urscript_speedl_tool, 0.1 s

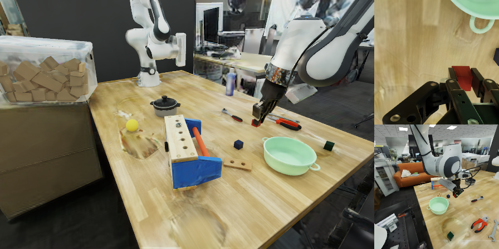R 269 334 617, -14 98 16, -79 -1 -61, 25. Camera 426, -1 49 87, 100 1 0

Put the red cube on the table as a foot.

speedl(in_tool([0.019, 0.001, 0.079, -0.01, 0.02, 0.02]), a=5)
rq_move(254)
